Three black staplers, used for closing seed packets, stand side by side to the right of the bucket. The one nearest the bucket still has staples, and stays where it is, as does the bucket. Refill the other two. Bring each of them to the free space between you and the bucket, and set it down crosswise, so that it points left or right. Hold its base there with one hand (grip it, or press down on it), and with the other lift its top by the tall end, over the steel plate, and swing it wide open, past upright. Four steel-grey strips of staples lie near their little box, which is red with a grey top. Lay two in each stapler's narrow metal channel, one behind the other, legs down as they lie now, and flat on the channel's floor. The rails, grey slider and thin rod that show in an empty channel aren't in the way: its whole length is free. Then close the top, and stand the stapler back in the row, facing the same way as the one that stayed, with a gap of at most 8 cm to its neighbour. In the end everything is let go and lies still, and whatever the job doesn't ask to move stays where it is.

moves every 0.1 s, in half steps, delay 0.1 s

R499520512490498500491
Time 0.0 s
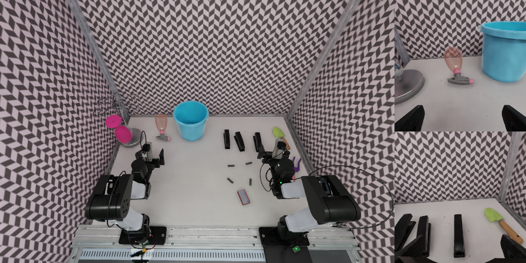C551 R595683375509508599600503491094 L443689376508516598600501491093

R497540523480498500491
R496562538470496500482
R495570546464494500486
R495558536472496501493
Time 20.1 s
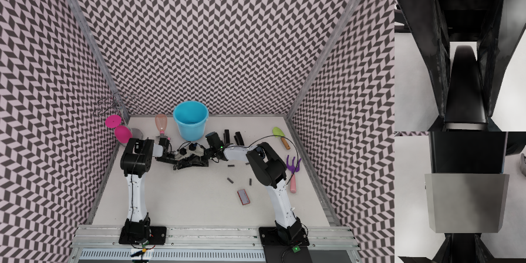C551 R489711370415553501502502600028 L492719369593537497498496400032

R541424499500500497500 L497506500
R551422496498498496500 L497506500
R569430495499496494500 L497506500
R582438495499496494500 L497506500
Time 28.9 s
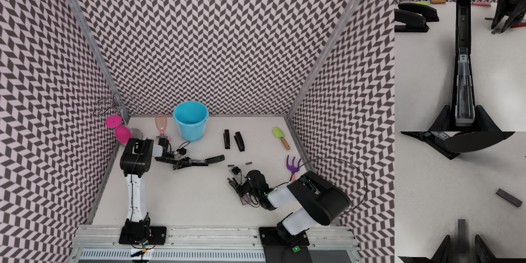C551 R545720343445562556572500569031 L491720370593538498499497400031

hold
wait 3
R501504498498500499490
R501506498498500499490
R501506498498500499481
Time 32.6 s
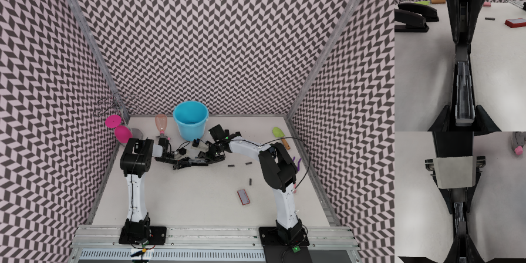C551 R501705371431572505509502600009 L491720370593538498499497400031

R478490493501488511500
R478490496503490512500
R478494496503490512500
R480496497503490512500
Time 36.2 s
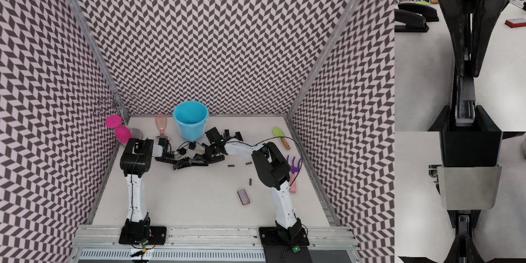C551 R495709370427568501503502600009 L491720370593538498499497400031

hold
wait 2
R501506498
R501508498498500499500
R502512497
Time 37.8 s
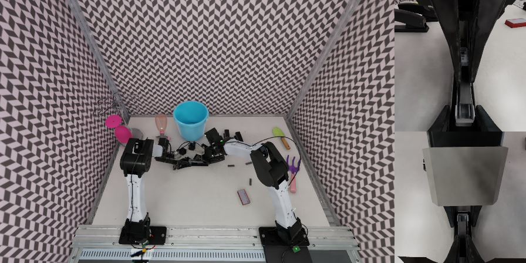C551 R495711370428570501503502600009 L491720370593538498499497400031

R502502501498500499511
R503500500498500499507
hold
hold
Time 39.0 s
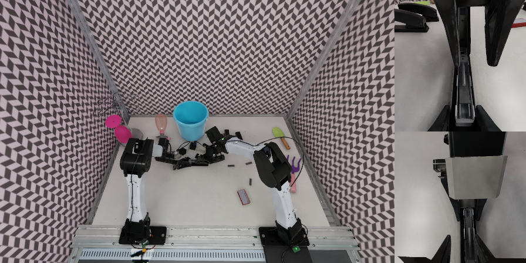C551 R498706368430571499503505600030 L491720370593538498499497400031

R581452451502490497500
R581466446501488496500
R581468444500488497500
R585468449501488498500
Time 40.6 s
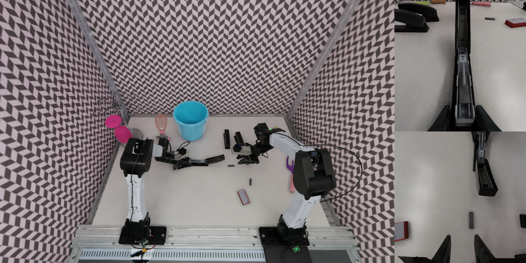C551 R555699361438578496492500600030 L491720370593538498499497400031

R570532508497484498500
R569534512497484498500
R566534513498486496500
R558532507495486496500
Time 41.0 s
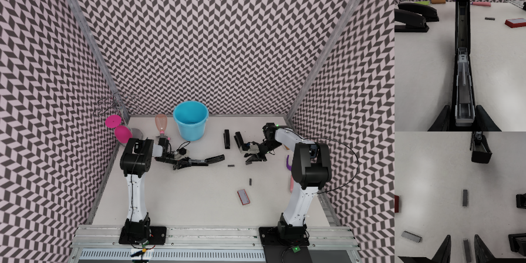C551 R566705366439579494488499599030 L491720370593538498499497400031

R547528501494488495500
R537522498494488495500
R529516492492490497500
R524514488492492497500
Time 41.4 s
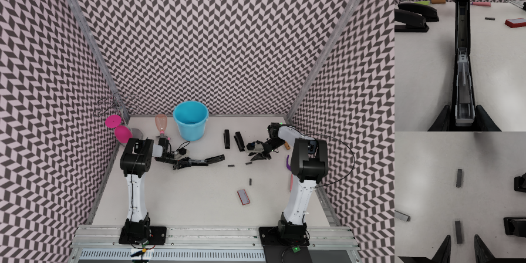C551 R574709371441580493484498599030 L491720370593538498499497400031

R521512486491494498500
R519510485491496498500
R518510486491496498500
R517510485491496498500
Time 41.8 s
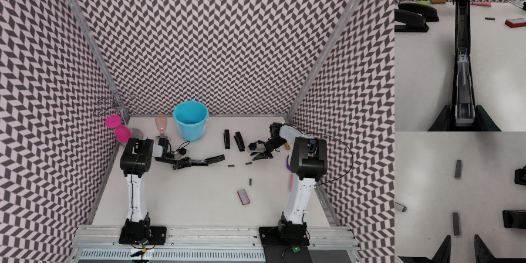C551 R577711372442581492483497598030 L491720370593538498499497400031

R515510487490496500500
R514510485490496500500
R509506482490496500500
R504504478488498499500
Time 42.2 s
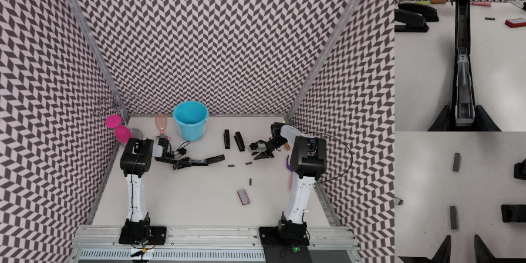C551 R579712374442581492482496598030 L491720370593538498499497400031

R503502477488498499500
R501502478490498500500
R501500478490498500500
R500500477490498500500
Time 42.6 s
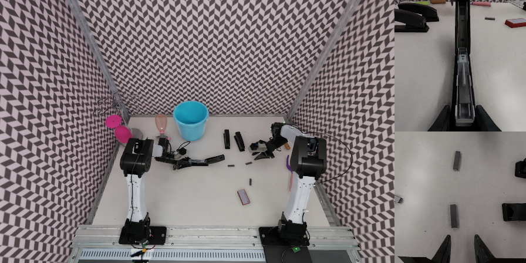C551 R580712374442581492481497598030 L491720370593538498499497400031

R500502480490498500500
R501502486493500500500
R500502490
R501500496
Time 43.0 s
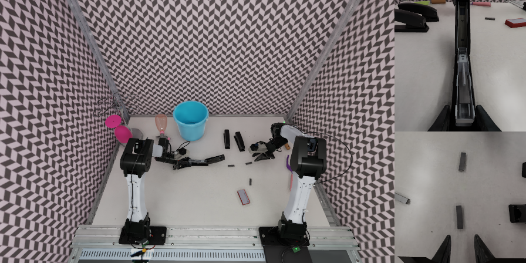C551 R580712371443581488481501598030 L491720370593538498499497400031

hold
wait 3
R490512497500496500500
R482522494
R479528494500494500500
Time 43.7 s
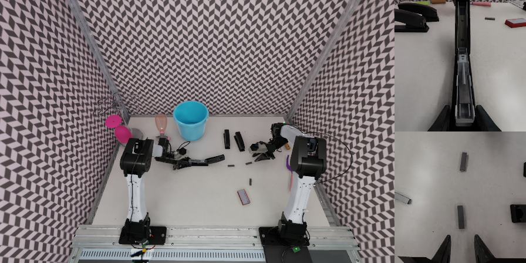C551 R580713371443581488481501598030 L491720370593538498499497400031

R480532497502492501500
R480528503503492500500
R482526504504494501500
R485522503504494501500
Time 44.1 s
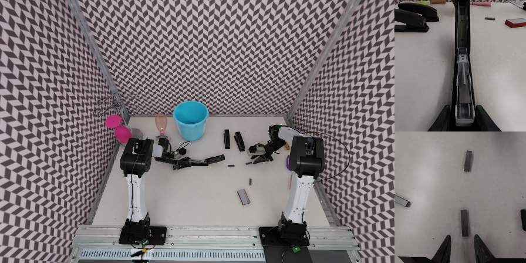C551 R578716369443581485479503598030 L491720370593538498499497400031

R486522505504496501500
R488524506
R489526504
R489520504
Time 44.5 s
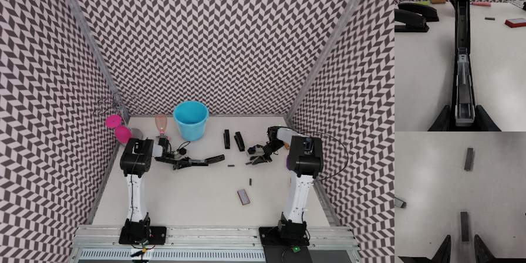C551 R577719369443581485478503598030 L491720370593538498499497400031

R489514504
R491508505
R489506504
R490506503
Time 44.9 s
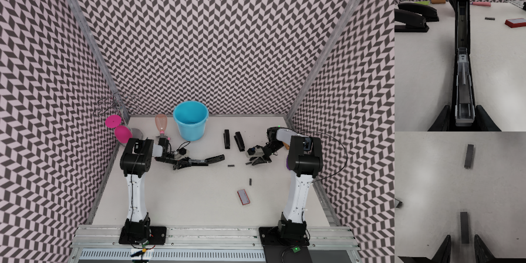C551 R577720369443581485478502598030 L491720370593538498499497400031

R490506503
R493506502
R495504504
R497502500
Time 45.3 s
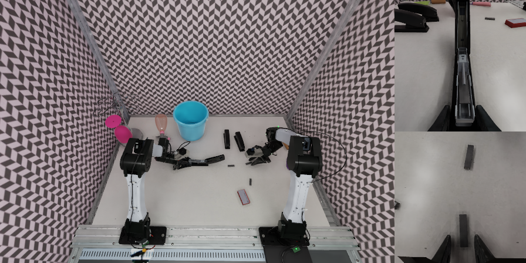C551 R576721370443581485477501597030 L491720370593538498499497400031

hold
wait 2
R497500500500500500491
R497502500500500500491
R498502499500500500481
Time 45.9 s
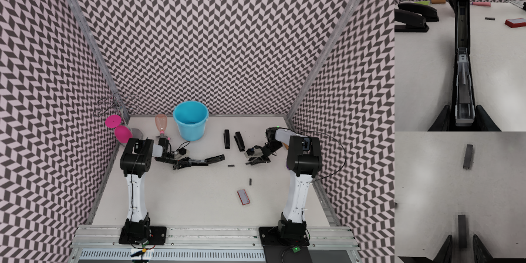C551 R576721370443581486477501597024 L491720370593538498499497400031

R500502500500500500486
R502502501500500500494
hold
hold
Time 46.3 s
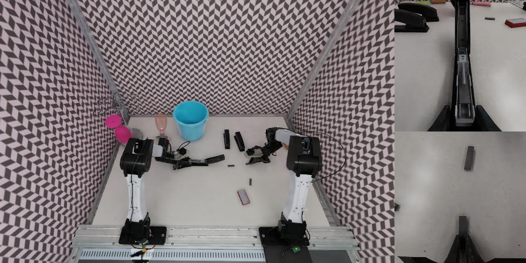C551 R576721369442580485477501597009 L491720370593538498499497400031

hold
R500476503
R500450500
R472426481501502498500
R445406460502506497500
R426404448504510495500
R422416450504514495500
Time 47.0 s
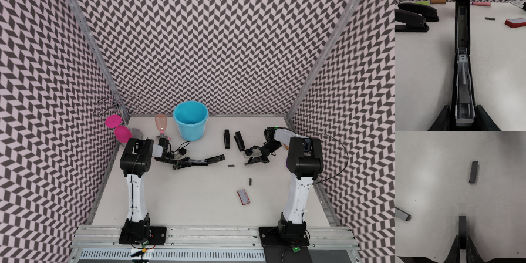C551 R571715365443581484476502597009 L491720370593538498499497400031

R431436462502518497500
R431450472501520496500
R427454480502522497500
R423450486504520498500
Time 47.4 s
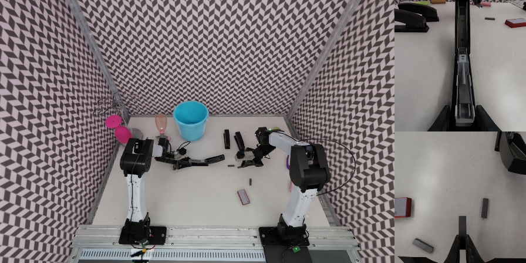C551 R558707357445582485479503598009 L491720370593538498499497400032

R421452495504522498500
R420456506505522496500
R419460511505522496500
R419464521505522496500
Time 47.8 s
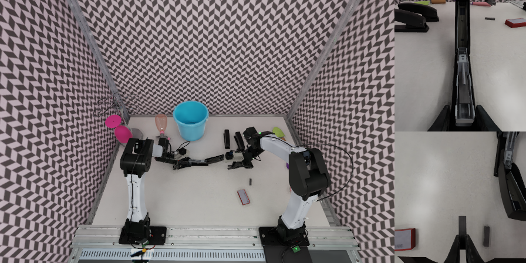C551 R544703353446583487483504598009 L491720370593538498499497400032

R417460532510524497500
R415458545511524499500
R415466558511524499500
R419480566507524498500
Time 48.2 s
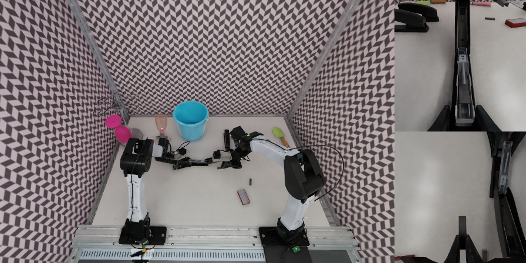C551 R530701353447585490488504599009 L491720370593538498499497400032

R422488572505522496500
R427490572505522496500
R433488567506520499500
R445488559506518499500
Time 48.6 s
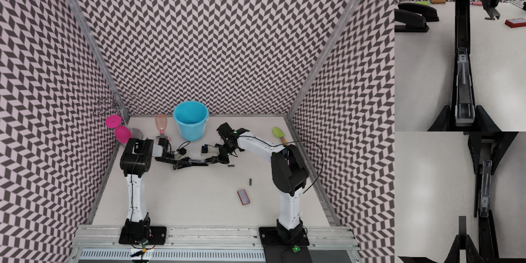C551 R518702361449586494495504600009 L491720370593538498499497400032

R465486546506514499500
R474494538506512499500
R480500530504510501500
R479504527506508502500
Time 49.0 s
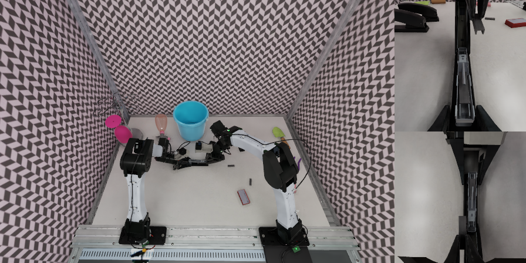C551 R512703366450587496499504600009 L491720370593538498499497400032

R481500528508508503500
R484494528509506504500
R485492526509506504500
R486496525509504504500
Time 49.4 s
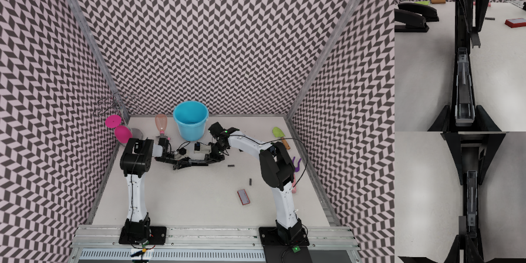C551 R511707367451587496500505600009 L491720370593538498499497400032

R487500523508504503500
R489504521508504503500
R490500520508504503500
R491494518508504503500
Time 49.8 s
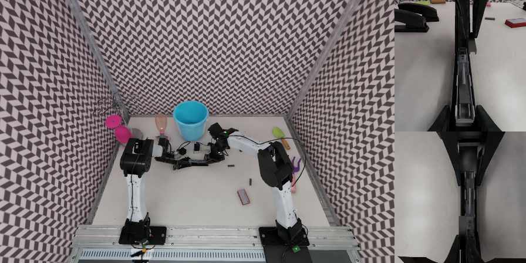C551 R510708368450587496501505600009 L491720370593538498499497400032

R492492517508504503500
R493492515506504502500
R495492514506504502500
R496494512504504501500
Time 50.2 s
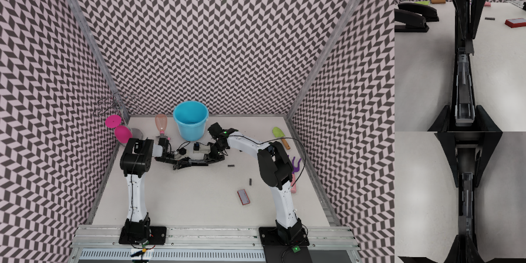C551 R510708368450586497501504600009 L491720370593538498499497400032

R494494511504504501500
R497494508
R496494505
R499494504
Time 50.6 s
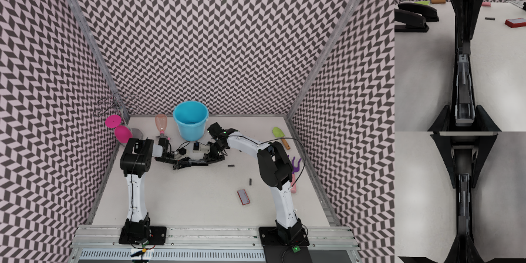C551 R509708369450586499502502600009 L491720370593538498499497400032

R500494503
R499494502
R499494502
R499494502
R499494502
R499496502
R499494502
R499494502
R499496502
R499498502
R496502502
R496506502
R493508502
R493510502
R494514501
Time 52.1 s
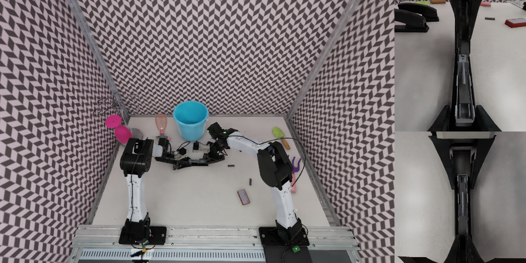C551 R509708370450586500502502600009 L491720370593538498499497400032

R496516502
R497518500
R498518499
R498518499
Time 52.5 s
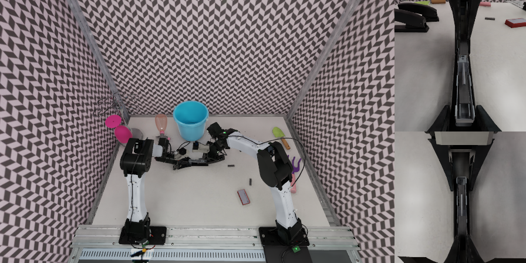C551 R508708370449586501502500600009 L491720370593538498499497400032

R500520497
R500518497
R500516497
R501512498
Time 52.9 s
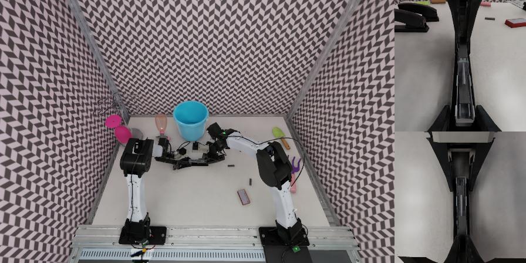C551 R508709370449586501502501600009 L491720370593538498499497400032

R501506498
hold
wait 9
R502506497
R502510497
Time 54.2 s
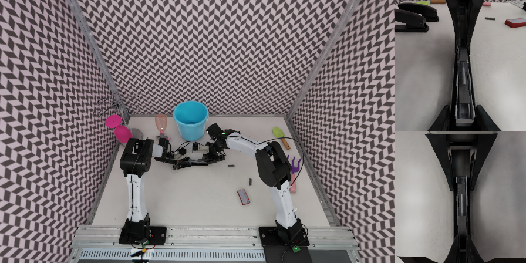C551 R508710370449586500502501600009 L491720370593538498499497400032

R501510498498500499500
R500508500
R498506503
R499508504
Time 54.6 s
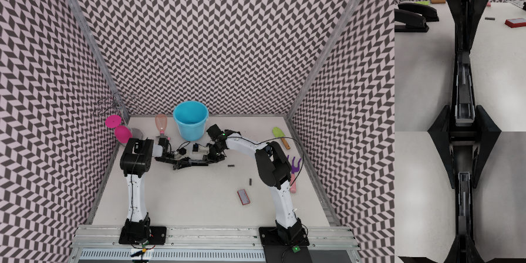C551 R508711369450587499502502600009 L491720370593538498499497400032

R499508504498500499500
R499510504
R500508503
R500508503
R500508503
R500510503
R500508503
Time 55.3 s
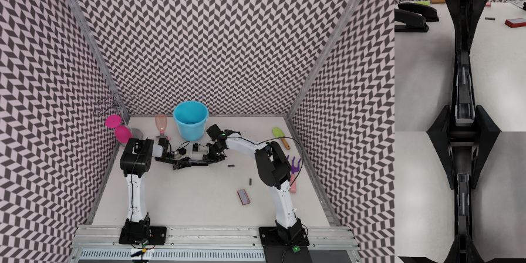C551 R508712370450586500502502600009 L491720370593538498499497400032

R503506500
R501496498
R501496498
R501496498
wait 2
R500496500
hold
R500496500
R500496503
R499496502
R499496502500500500511
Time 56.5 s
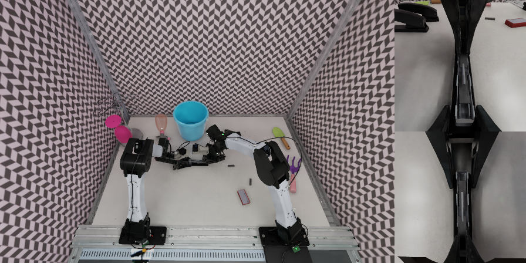C551 R508713370450587499503503600009 L491720370593538498499497400032

R499496502502500501511
R499496502502500501508
R498496503
R498496503
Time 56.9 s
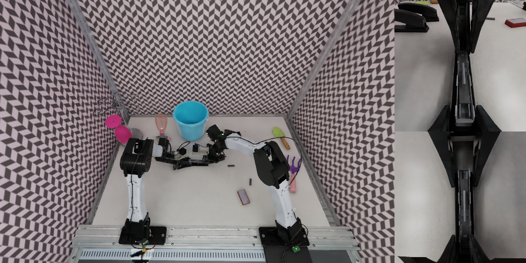C551 R508713369451587498503504600019 L491720370593538498499497400032

R499496504
R499484504502500501506
R498470503502500501506
R508440503502500507506
R519414502503500512500
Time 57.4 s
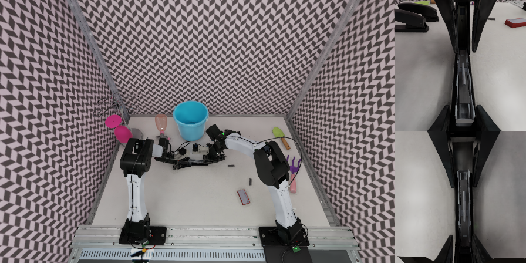C551 R508712369451587498503504600025 L491720370593538498499497400032

R550390498504500528491
R575368497506498545490
R586392493505496546486
R570424491504494544492
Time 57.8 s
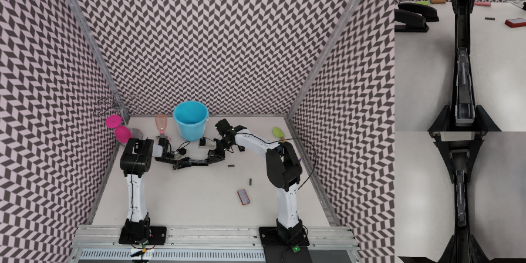C551 R518699371442582501506503600015 L491720370593538498499497400032

R544456486503490535500
R526470479502488530500
R518468483503488525500
R517462488506490525500
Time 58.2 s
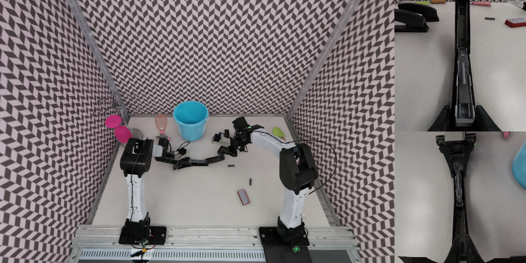C551 R528695371432573501506505600009 L491720370593538498499497400032

R517462491507492520500
R515468487505494519500
R511472486505494516500
R511474486503494515500
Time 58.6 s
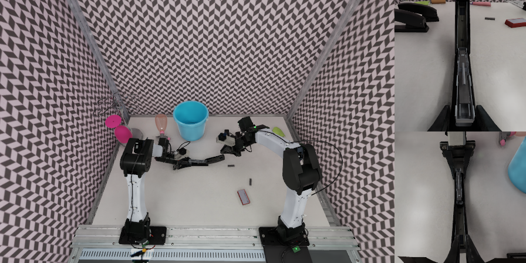C551 R532693371427568501504503600009 L491720370593538498499497400032

R511472489503494515500
R511472489503494515500
R505476486503496512500
R501478483501496511500
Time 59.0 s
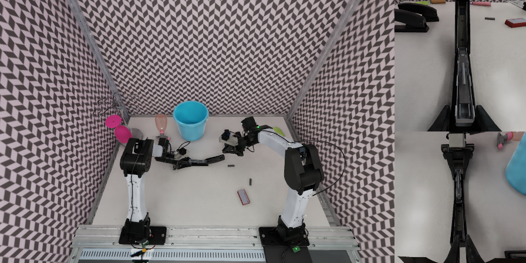C551 R534693371424565501504502600009 L491720370593538498499497400032

R497478485501496508500
R497476488504496508500
R496476489504496508500
R496476489504496508500
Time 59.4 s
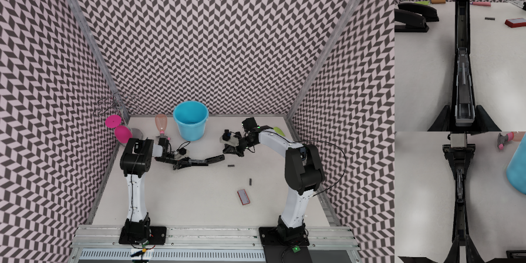C551 R534692370424565501503503600009 L491720370593538498499497400032

R497480490502496507500
R498490493
R501498496
R502504497
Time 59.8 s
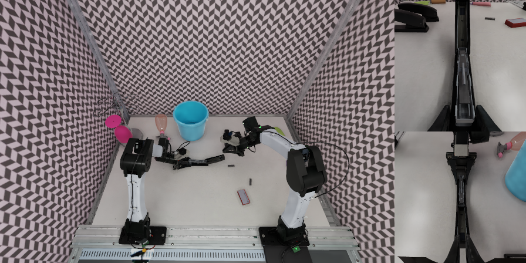C551 R533689370421562501501500600009 L491720370593538498499497400032

R502504497
R501504498
R501504498
hold
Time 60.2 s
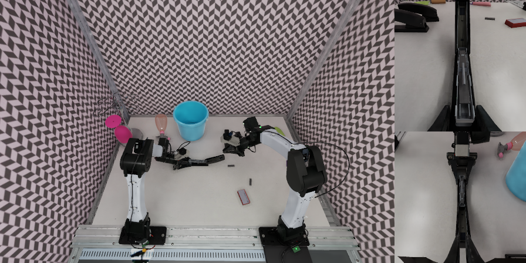C551 R534689369421562500501501600009 L491720370593538498499497400032

hold
hold
hold
R512528501
R522552501500502503500
